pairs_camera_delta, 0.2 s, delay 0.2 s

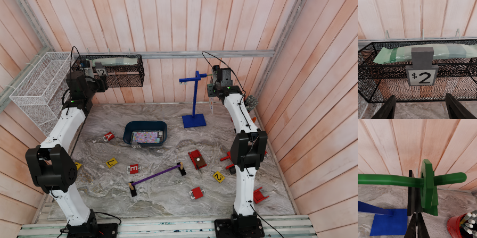R 187 -166 951, -6 -25 97, 99 -15 2, 2. L -387 -202 852, -2 -66 75, 100 -2 1, 66. Camera 893, 0 -64 -77

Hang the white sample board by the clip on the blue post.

R: position x=-2 y=-4 z=-3 rotation rx=+0.7 ry=-0.5 rz=+0.1 grip=-2 | L: position x=+0 y=+0 z=+0 grip=+1
